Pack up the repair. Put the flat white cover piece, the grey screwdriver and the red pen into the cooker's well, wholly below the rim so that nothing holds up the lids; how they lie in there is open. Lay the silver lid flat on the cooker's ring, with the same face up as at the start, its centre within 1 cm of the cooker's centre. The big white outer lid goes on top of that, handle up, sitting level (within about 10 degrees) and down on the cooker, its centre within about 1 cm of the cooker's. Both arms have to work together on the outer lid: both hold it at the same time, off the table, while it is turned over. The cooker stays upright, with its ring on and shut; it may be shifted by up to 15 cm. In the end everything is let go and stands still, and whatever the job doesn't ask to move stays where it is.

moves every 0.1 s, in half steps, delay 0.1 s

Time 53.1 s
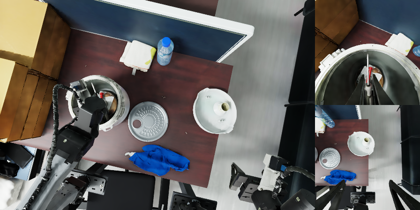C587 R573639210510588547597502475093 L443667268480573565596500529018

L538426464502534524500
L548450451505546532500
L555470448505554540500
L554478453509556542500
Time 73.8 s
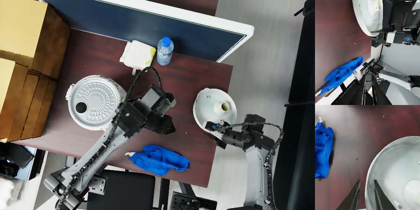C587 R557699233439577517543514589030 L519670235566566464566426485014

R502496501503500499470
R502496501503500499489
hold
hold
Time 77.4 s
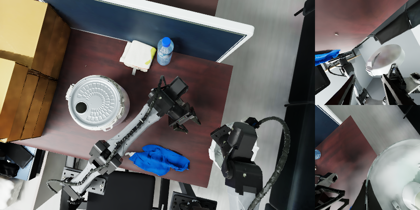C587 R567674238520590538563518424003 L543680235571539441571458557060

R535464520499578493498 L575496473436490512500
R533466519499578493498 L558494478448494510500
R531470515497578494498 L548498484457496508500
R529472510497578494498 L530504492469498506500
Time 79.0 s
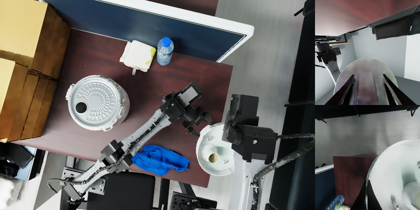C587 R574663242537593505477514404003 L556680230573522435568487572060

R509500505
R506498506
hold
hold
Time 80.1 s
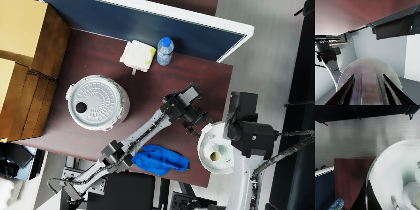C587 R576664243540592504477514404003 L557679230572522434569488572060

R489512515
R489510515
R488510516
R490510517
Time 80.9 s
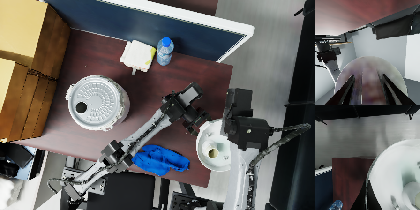C587 R575667245540592503478513403003 L557679230572522434569487572060

R492520509
R492526507
R491526508
R491526508
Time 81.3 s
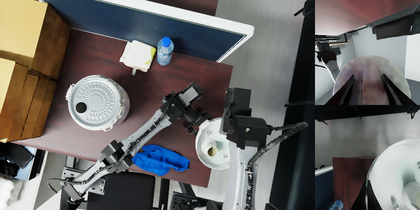C587 R575669246540592504478513403003 L557679230572522434569487572060

R491524511
R491526511 L499496502
R490528513 L500492500
R489530512 L500490500
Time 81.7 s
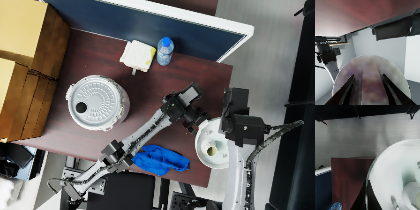C587 R575671246540591503478513403003 L557681230572523435568488572060

R488524514 L500486500
R500500500500500500498 L499484497498502495500
R500500500 L501480498499502493500
L501482498499502493500
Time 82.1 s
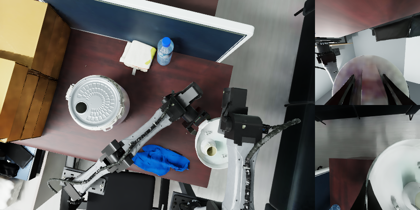C587 R575672246541591502478512403003 L557682230572524435568489572060

L499484497
R496504503 L497486496
R496504503 L497486496
R496504503 L497486498498500499460
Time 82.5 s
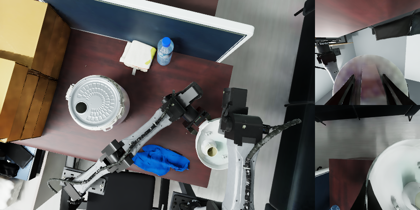C587 R575672246542591501478511403003 L557681230572522435569487572060

R495504504 L498486499500500500460
R501500507 L497486498501500503460
R501498507 L498486499502500501461
R502498508 L498486499502500501461
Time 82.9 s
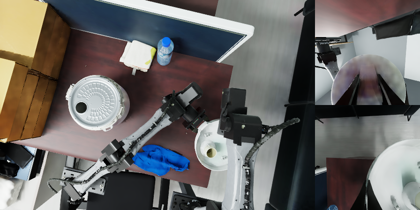C587 R574673245540592500478509403003 L557682230572521434569487572039

R503498506 L501486498500500500461
R505496507 L501486498
R505498507 L503486499
R505498507 L501488498
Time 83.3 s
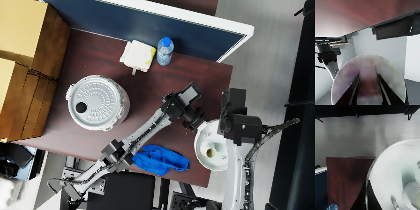C587 R574673245539592500479509403003 L556681230572522435569488572039

R503498506 L501488498
R504502505 L501490498
R504502505 L501492498
R504502505 L501492498
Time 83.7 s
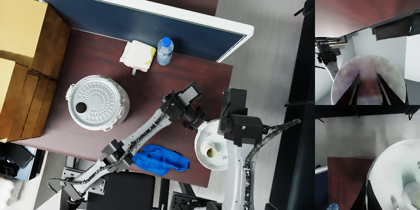C587 R574672245540592501479510403003 L556681231572523435568487572039

R504502505 L501492498
R504504505 L502494497
R504504505 L501494498
R478488511513496501498 L480486507512496500490
R454472516525490505498 L461480517524490502490
R427450523540486506498 L434464527541484505490
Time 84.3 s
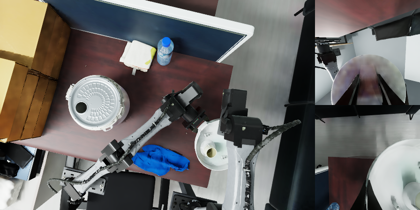C587 R573672245539592503479512403003 L556681230573524436568486572039

R408430533553480507498 L419450534553480504490
R397424541560478508498 L406446544559478506490
R391428539558478512497 L399450544560478508490
R389434538556478515497 L397452545558480512490
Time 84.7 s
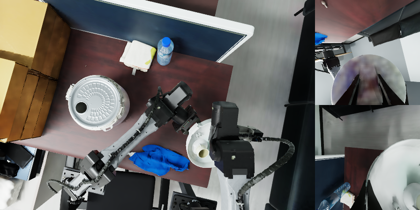C587 R561659247537588530488537408003 L544672234577540450562470572039

R388438536552478518497 L393454543557480514490
R386438532551480520497 L388450540555482517490
R383436528550478521497 L383448537554482519490
R381436527549478523497 L381444536553482521490
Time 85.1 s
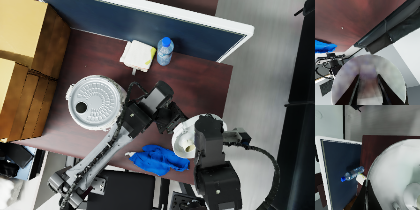C587 R544646251527576559495563422003 L528661240578557474557452567039

R381436525545478523497 L380444533550482521490
R382438526542480524497 L381442532547484522490
R385440525539480524497 L383444533546484521490
R392442524537482523497 L387446533545486523490
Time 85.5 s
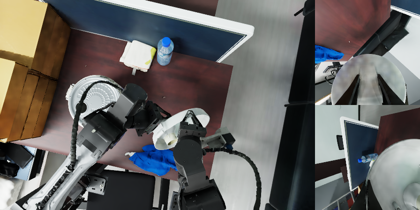C587 R526632254512558580495581442003 L510648245574568499555441559039

R395440523536484522497 L392442533543488522490
R399436524536486522497 L394436534545488523490
R401432525538486522497 L394432537545488523490
R403432526537486523497 L397432536545488526490
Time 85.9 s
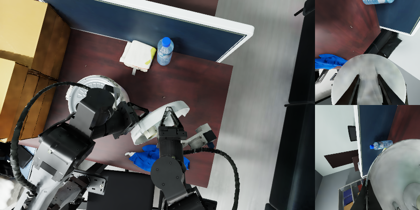C587 R509621256498541591491591459003 L492637249566573520556435552039

R402434527537486523497 L398432539545490526490
R405436529537486523497 L399432542544488527490
R405434529539486524497 L399430542546488528490
R411432528541486525497 L402426539550488530490
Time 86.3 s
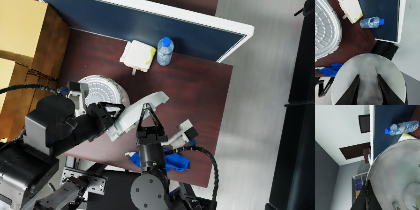C587 R494609258487520597483596478003 L476624253556573539560432542039

R412430526543486526497 L405422538551488531490
R418430523545486530497 L409420538554488535490
R424432521547486531497 L413418540555488538490
R433438522547488535497 L422420541554490542490
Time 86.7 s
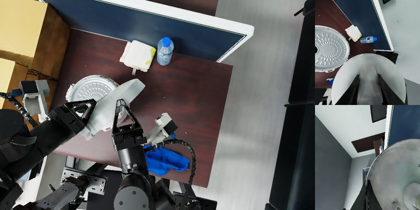C587 R481597260479495598472596499003 L461611256543568559566431531039

R438444520547486538497 L426424538552488546490
R444452521545486542497 L433428538550490549490
R452460521544488543497 L440434537548490550490
R458466522542488544497 L448436535547490552490
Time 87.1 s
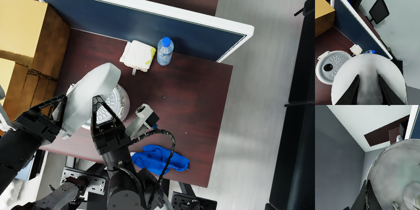C587 R471587261476467592454587519003 L450598258527557578576438519039

R465468522541488546497 L456438533546490553490
R469472519541488546497 L461438529545490555490
R474474518540488548497 L469440526542490556490
R479484520536488550497 L475448527538490558490
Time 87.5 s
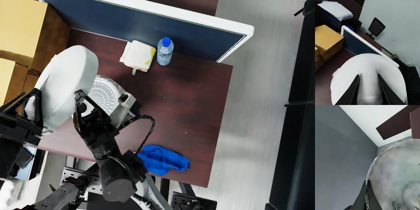C587 R465582262482443580435568534003 L442587261512542590588453511039

R483492522534488549497 L482454529536488559490
R485500526531488547497 L486464529532488557490
R488504525527488545497 L489470528529488555490
R489508524519488536497 L493480528523488545490
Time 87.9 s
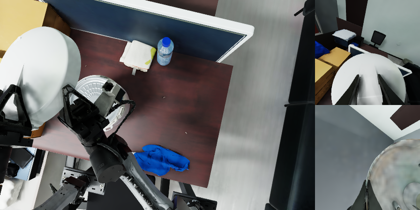C587 R461578264495425566419542542003 L438578262499525597596475507039

R493510524512490527497 L496488528518490538490
R496510523505490516497 L499498527510490526490
R497510521500492509497 L499504527507490520490
R495510520498490503497 L499508527504490514490
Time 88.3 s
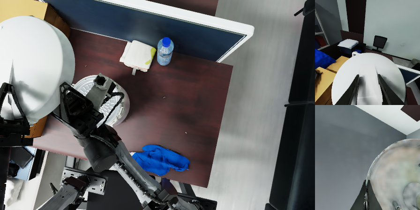C587 R461578264505419559414527544003 L437575262496517599599487506039

R495510520496490503497 L497508526502490513490
R495510520496490503497 L497508526502490513490
R495510520496490503497 L497508526502490513490
R496508519496492503497 L497508526501490510490
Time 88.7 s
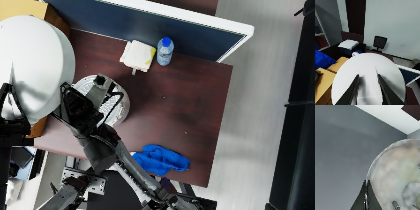C587 R461579264506419559414525544003 L437575262495516599599489507039

R498504512497494501497 L496506523502492508490
R498498508 L498500520502494508490
R500496504 L500500516502496505490
R500494500 L498500512502498505490
